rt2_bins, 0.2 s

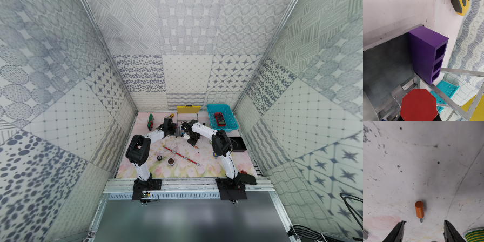R 308 -64 50, -10 -20 -97, 84 -54 2, 46. L 455 115 101, 67 -34 -66, 71 0 71, 18. Camera -113 57 887, 63 -1 -77, -1 -100 0

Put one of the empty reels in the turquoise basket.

0 137 128 141 148 98 98 124 128 128 128 128 128 128 230
